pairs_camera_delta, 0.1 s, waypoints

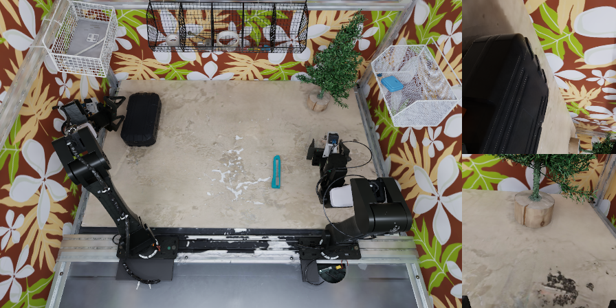R 353 -40 1013, 18 -73 66, 98 9 -17, 91. L -433 -181 1091, 48 -53 70, 32 -64 -70, 91. Camera 980, 0 -48 -88

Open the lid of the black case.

R: position x=+0 y=+0 z=+0 | L: position x=-7 y=+7 z=-1 rotation rx=+0.4 ry=-2.1 rz=+0.6
